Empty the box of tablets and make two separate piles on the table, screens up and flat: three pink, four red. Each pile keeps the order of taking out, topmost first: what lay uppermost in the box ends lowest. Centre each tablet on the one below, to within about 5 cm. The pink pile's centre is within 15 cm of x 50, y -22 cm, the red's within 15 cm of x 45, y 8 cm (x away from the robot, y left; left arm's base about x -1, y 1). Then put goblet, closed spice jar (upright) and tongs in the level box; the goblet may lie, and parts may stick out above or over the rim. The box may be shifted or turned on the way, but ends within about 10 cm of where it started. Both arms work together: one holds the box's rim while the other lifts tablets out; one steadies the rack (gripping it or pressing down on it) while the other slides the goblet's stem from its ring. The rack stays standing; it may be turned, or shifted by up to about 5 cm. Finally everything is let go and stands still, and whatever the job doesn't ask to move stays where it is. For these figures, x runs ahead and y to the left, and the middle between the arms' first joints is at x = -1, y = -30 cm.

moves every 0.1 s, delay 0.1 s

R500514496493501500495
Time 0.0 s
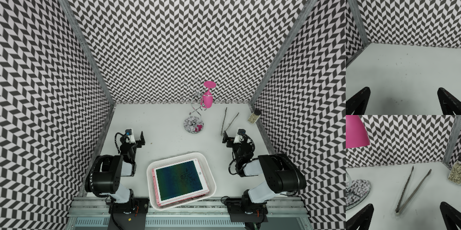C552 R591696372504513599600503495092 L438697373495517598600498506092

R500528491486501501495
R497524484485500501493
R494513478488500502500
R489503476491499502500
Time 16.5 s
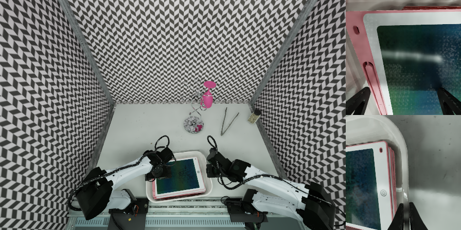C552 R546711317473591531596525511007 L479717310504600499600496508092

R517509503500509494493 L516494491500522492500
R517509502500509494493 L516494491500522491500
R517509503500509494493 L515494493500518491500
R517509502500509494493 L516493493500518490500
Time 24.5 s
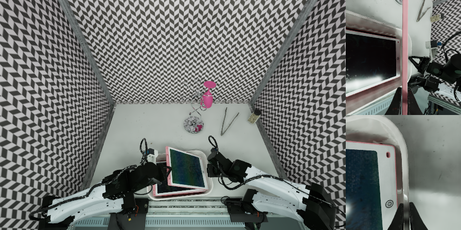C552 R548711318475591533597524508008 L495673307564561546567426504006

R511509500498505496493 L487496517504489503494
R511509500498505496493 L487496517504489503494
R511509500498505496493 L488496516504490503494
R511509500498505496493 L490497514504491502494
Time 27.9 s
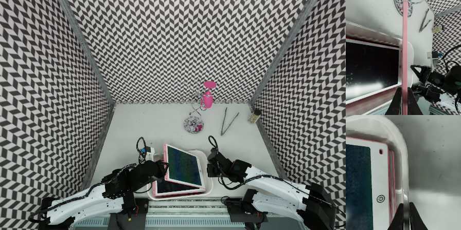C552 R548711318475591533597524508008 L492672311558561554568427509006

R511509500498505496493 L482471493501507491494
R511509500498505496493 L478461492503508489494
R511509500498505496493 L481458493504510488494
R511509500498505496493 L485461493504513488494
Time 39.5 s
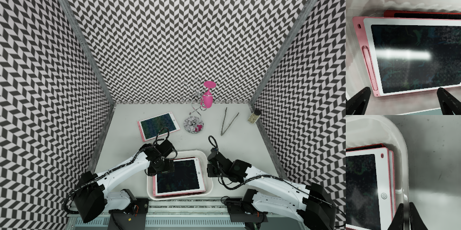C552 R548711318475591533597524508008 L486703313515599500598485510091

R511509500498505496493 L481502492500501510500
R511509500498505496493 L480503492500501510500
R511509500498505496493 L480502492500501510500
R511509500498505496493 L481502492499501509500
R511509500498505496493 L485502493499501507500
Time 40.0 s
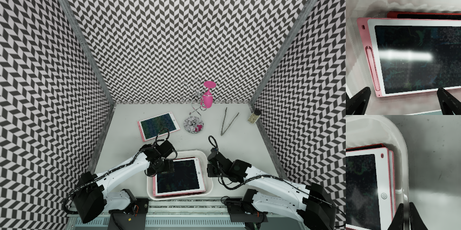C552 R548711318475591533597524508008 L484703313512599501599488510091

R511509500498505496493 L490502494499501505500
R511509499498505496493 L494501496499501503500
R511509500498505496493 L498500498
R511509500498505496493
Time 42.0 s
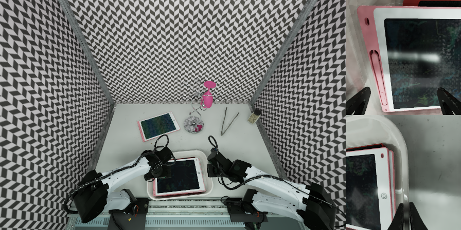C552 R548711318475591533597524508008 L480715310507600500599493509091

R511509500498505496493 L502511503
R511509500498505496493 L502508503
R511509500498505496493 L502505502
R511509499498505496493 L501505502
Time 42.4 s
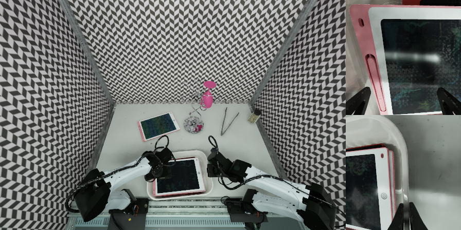C552 R548711318475591533597524508008 L480717310507600501599493509091

R511509499498505496493 L500505501
R511509500498505496493 L500504501
R511509500498505496493 L499502500
R511509500498505496493 L499502500
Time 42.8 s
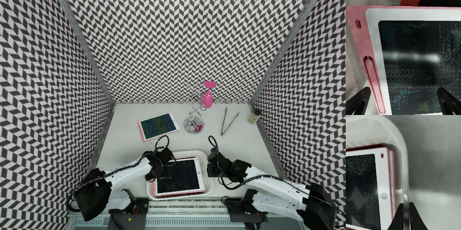C552 R548711318475591533597524508008 L481717311507600501599493508091

R511509500498505496493
R511509500498505496493
R511509500498505496493
R511509500498505496493
R511509500498505496493
R511509500498505496493
R511509500498505496493
R511509499498505496493
R511509500498505496493 L500502500
R511509500498505496493 L501502501
R511509500498505496493 L502502501
R511509499498505496493 L503501501500499500500
R511509499498505496493 L506500499500505499500
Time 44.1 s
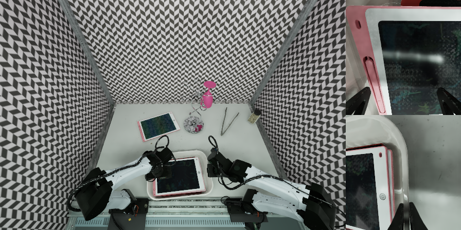C552 R548711318475591533597524508008 L480718311507600500599493509091

R511509500498505496493 L510499498500511497500
R511509500498505496493 L512498496500517496500
R511509500498505496493 L515497495500521494500
R511509500498505496493 L517497494500523493500
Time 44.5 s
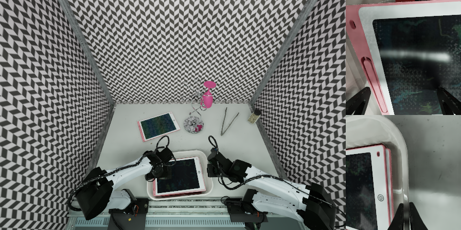C552 R548711318475591533597524508008 L480718310506600499600494501091

R511509500498505496493 L519496494500522492500
R511509500498505496493 L520496495500519492500
R511509500498505496493 L521496495500519491500
R511509499498505496493 L523495494499519490500
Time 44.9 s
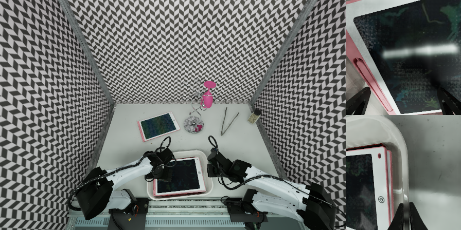C552 R548711318475591533597524508008 L481718309506600497599493484091

R511509500498505496493 L524495494499518490500
R511509500498505496493 L525495496499514490500
R511509500498505496493 L526495497499510490500
R511509500498505496493 L526495498499507489500
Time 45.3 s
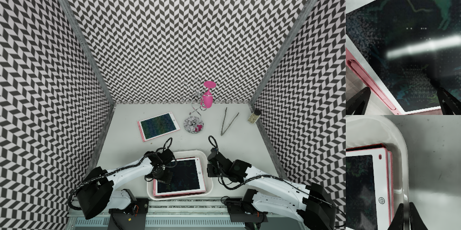C552 R548711318475591533597524508008 L481718307506600495596493472091

R511509500498505496493 L526495499499506489500
R511509500498505496493 L526495499500505489500
R511509500498505496493 L526495499500505489500
R511509500498505496493 L526495499500504489500
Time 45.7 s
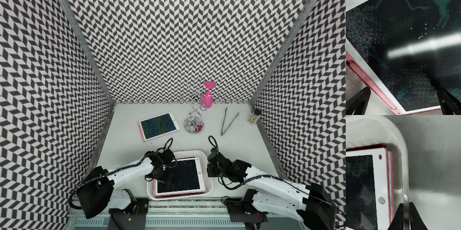C552 R548711318475591533597524508008 L481718307505600495595494470091

R511509499498505496493 L525495500500504489500
R511509499498505496493 L525495500499504489500
R511509500498505496493 L525495500499504489500
R511509500498505496493 L525495500499504489500
R511509500498505496493 L525495500500504489500
R511509500498505496493 L526495500500503489500
R511509499498505496493 L525495500500503489500
R511509499498505496493 L525495500500503489500
R511509500498505496493 L500500500500500500500
R511509500498505496493
R511509499498505496493
R511509500498505496493 L502500499
R511509500498505496493 L502496498
R511509500498505496493 L502492498
R511509500498505496493 L502484498
R511509500498505496493 L502475498
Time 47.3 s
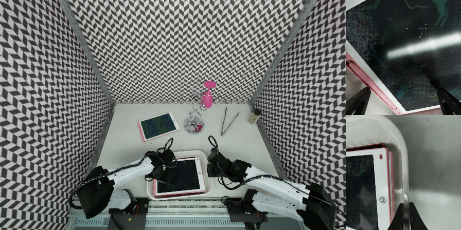C552 R548711318475591533597524508008 L481718307505600494595494470091

R511509500498505496493 L502466501500493499500
R511509500498505496493 L503457504501486498500
R511509500498505496493 L502458505502479498500
R511509500498505496493 L499464504502474498500
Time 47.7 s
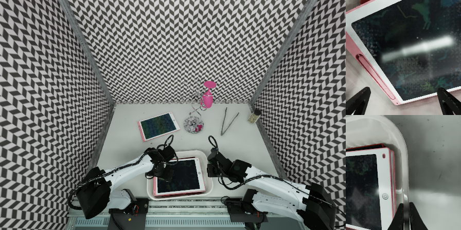C552 R548711318475591533597524508008 L483710309506600496597493475091

R511509500498505496493 L496478502501472499500
R511509499498505495493 L495487503501471500500
R511509499498505496493 L496490503502478499500
R511509500498505496493 L498490503502486499500
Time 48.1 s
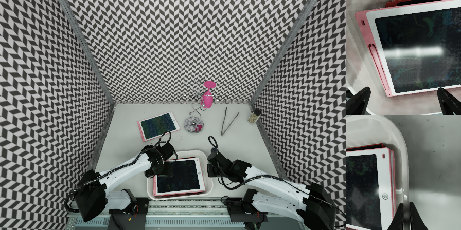C552 R548711318475591533597524508008 L482706310507600497600493495091

R511509500498505496493 L499490501502492499500
R511509499498505496493 L499491500502495499500
R511509500498505496493 L499491500502496499500
R511509500498505496493 L499491500502497499500
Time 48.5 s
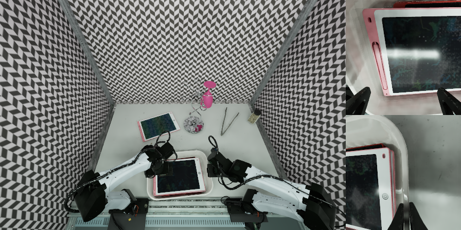C552 R548711318475591533597524508008 L482706310507600498600493506091

R511509500498505496493 L499492500502498499500
R511509500498505496493 L500493501
R511509499498505496493 L501495501
R511509500498505496493 L501497501
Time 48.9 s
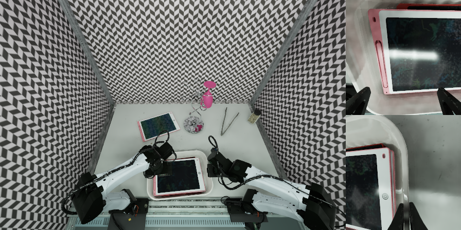C552 R548711318475591533597524508008 L481705310508600499599492508091

R511509500498505496493
R511509500498505496493
R511509500498505496493
R511509499498505496493 L500500501
R511509500498505496493 L499500502500500501500
R511509500498505496493 L499500502
R511509499498505496493
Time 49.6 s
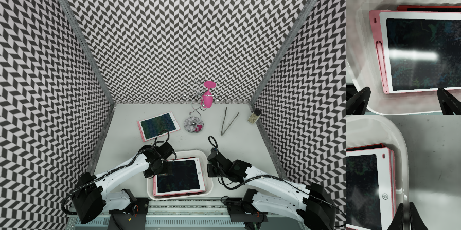C552 R548711318475591533597524508008 L481704311508600500599492508091

R511509500498505496493
R511509500498505496493
R511509500498505496493
R511509499498505496493
R511509500498505496493
R511509500498505496493
R511509500498505496493
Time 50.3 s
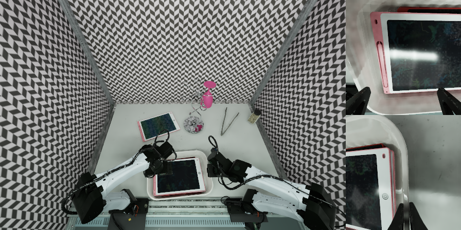C552 R548711318475591533597524508008 L481704311507600500599493509091

R511509500498505496493
R511509499498505496493
R511509500498505496493
R511509500498505496493
R511509500498505496493
R511509500498505496493
R511509500498505496493 L498510501
R511509500498505496493 L497520501500499501500
R511509499498505496493 L496521500
R511509500498505496493 L496523499
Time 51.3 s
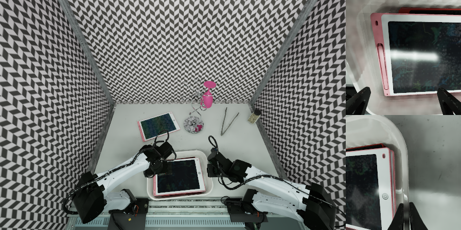C552 R548711318475591533597524508008 L481706311506600499599494509091

R511509500498505496493 L499520501
R511509499498505496493 L499520501
R511509500498505496493 L499517501
R511509500498505496493 L500514501
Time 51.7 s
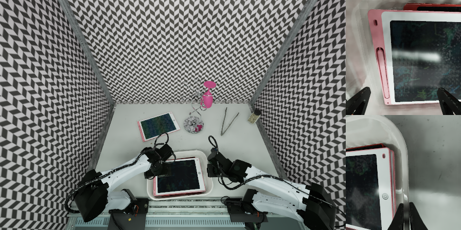C552 R548711318475591533597524508008 L480711311505600499599495509091

R511509500498505496493 L500513500
R511509499498505496493 L500514499
R511509500498505496493 L499515499
R511509500498505496493 L499514499
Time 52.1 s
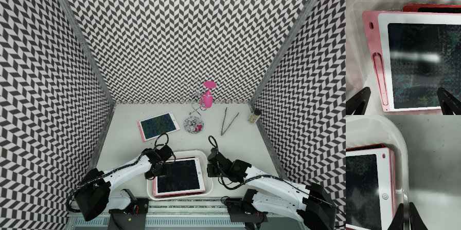C552 R548711318475591533597524508008 L480714311506600499599494509091

R511509500498505496493 L499513499
R511509499498505496493 L499509499
R511509500498505496493 L498507498
R511509500498505496493 L498506498
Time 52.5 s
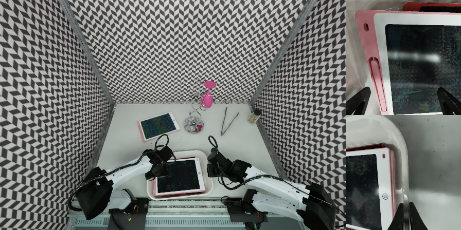C552 R548711318475591533597524508008 L480717312506600500599494509091

R511509500498505496493 L497506498
R511509500498505496493 L497505497
R511509499498505496493 L497505497
R511509500498505496493 L498504497
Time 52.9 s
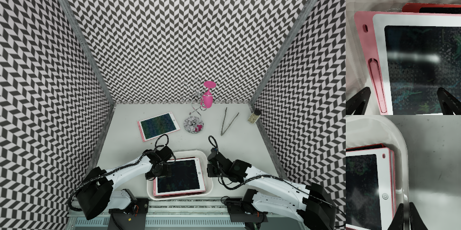C552 R548711318475591533597524508008 L480717312506600500599494509091

R511509500498505496493 L499502499
R511509499498505496493
R511509499498505496493
R511509500498505496493
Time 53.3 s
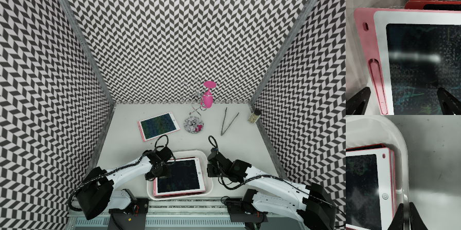C552 R548711318475591533597524508008 L480718311506600499599494509091

R511509500498505496493
R511509500498505496493
R511509499498505496493
R511509500498505496493 L501500500
R511509500498505496493 L502500500
R511509499498505496493 L504500500
R511509499498505496493 L506500501
R511509500498505496493 L507500501
R511509500498505496493 L511499500500505499500
R511509499498505496493 L515497499501511497500
R511509499498505496493 L517496497501517495500
